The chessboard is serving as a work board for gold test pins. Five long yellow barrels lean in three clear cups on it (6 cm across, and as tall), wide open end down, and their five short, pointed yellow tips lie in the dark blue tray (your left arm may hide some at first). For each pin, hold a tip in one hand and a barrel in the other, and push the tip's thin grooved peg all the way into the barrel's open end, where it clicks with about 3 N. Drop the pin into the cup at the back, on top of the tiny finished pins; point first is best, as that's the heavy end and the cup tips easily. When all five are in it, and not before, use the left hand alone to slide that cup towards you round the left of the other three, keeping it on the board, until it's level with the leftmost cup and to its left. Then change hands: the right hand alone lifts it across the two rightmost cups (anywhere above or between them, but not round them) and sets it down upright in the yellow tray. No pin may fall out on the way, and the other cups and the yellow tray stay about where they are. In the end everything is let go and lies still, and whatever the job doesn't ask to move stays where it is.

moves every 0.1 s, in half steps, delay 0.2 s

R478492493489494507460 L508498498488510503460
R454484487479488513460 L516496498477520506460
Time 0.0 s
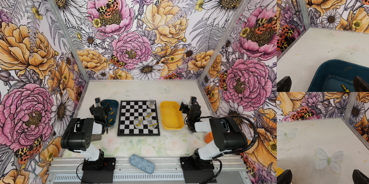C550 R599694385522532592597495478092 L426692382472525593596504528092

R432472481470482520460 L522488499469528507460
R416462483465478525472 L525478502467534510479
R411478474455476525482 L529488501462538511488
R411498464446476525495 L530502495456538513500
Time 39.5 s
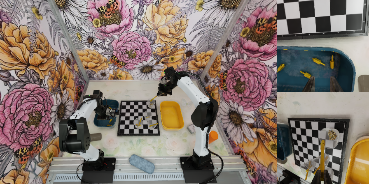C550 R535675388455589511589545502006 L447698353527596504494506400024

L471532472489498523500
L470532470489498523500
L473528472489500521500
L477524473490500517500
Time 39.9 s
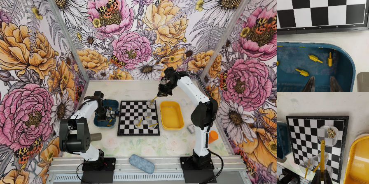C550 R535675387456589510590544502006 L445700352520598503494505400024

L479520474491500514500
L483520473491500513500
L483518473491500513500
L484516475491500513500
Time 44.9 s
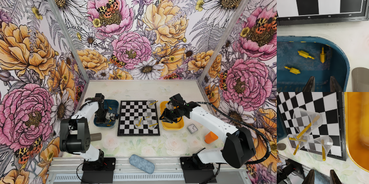C550 R538689344447584511583554484024 L442703349513599499494500400024

R490514492500502502500
R492514492
R494514491500502502500
R495512497
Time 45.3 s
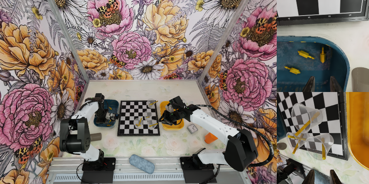C550 R537690342446583512582556483024 L442703349513599499494500400024

R496510501
R495506505
R495506505
R497508503
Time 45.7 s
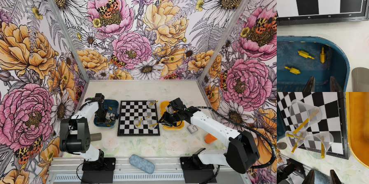C550 R536691341445583512581556483024 L442703349513599499494500400024

R499508502
R500508502
R500508502
R500508502
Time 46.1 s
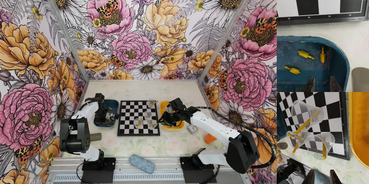C550 R536691342444582513580557484024 L442703349513599499494500400024

R500508502
R502506501
R502504501
hold
hold
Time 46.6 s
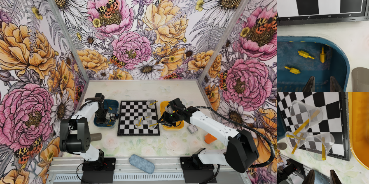C550 R536692342445583513581556483024 L442703349513599499494500400024

R496512501500500502500 L500522500
R488524503501500504500 L502542500
R484530504 L501558498
R481524507 L502562491
R481514509 L503550495
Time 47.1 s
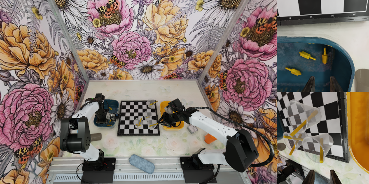C550 R535695341445583512581556483024 L442707349513599499494500400024

R482510511 L502540500
R483512508 L502534500
R485514508 L501532494
R489510505 L502524491
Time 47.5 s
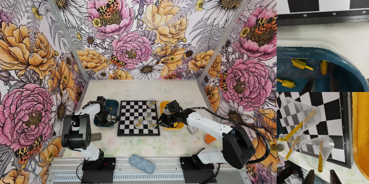C550 R533698342444582512581557484024 L443713350513599499494500400024

R493504506 L502524489
R497500503 L502524489
L501528487
L501528487
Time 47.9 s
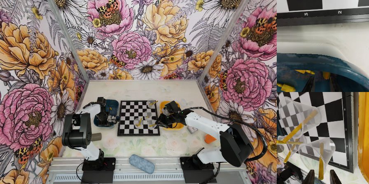C550 R531699343444582513580557484024 L443715350513599500494501400024

L501522487
L501516487
L501512485
L501512485
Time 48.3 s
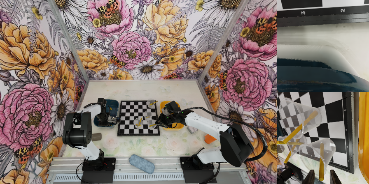C550 R531699343444582513580557483024 L443717350513599500494501400024

L501512485
L501512485
L501510487
L500506492
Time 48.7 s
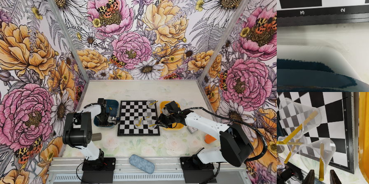C550 R531699343444582513580557483024 L443718349513599500494501400024

L501502494
L501502494
L501500494
L501500494
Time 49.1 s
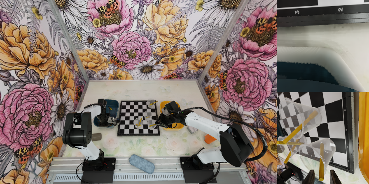C550 R531699343444582513580557483024 L443718349513599500494501400024

L501500494
L501500494
L501500494
L501500494
L501500494
L501500494
L501478494
L501456494
L500416498
L499380513506500501500
L499398521511500502500
L499434515508500500500
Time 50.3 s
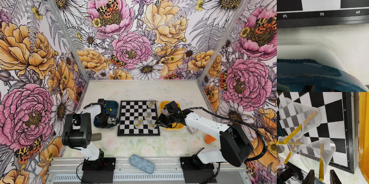C550 R531699343444582513580557483024 L443711346513599495494496400024

L499472504
L497482511
L497482521508500500500
L498482525511500502500
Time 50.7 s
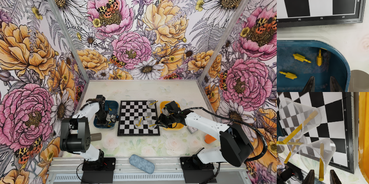C550 R531699343444582513580557483024 L443705345513599494493495400024

L498484525511500502500
L496488519508500500500
L497492513506500501500
L498496509506500501500
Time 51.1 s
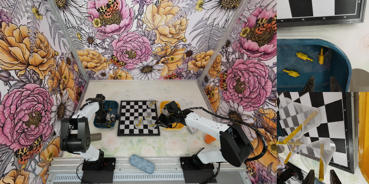C550 R531699343444582513580557483024 L443704347513599496493497400024

L498498507
L497498505
hold
hold
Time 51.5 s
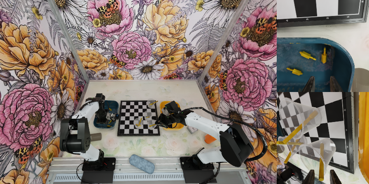C550 R531699343444582513580557483025 L443703348513599498493499400024

hold
hold
hold
L501502496
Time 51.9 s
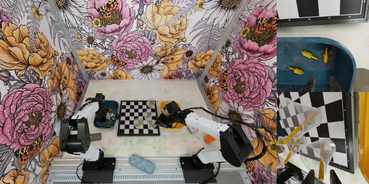C550 R531699343444582513580557483025 L443703349513599499493500400024

L501518494494502501500
L500532492488506501500
L499550488482508502500
L498562484478510503500
L498562482478510503500
L497544486484508504500
L498528490490506502500
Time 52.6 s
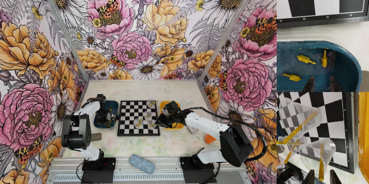C550 R531699343444582513580557483025 L443709348513599492490493401024

L500528490492504502500
L499534488492504502500
L499538488492502502500
L499532488490502502500
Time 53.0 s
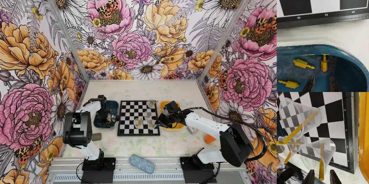C550 R531699343444582513580558483025 L443711348512599492488493401024

L500530490492502502500
L500532490492502502500
L499534488492502502500
L499536486490502502500
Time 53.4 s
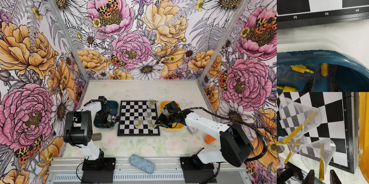C550 R531699343444582513580558483025 L443713348512599492488493401024

L499530488492502502500
L499524488492502502500
L499520488492502502500
L499518486490500502500
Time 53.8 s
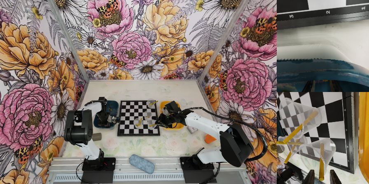C550 R531699343444582513580558483025 L443716348512599492488493401024

L501518485490500502500
L500518484490500502500
L501516485492500502500
L500508490
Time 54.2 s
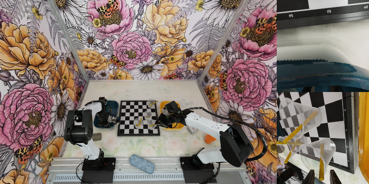C550 R531699343444582513580558483025 L443717348512599490488492401024

L499504496
hold
hold
L500478500
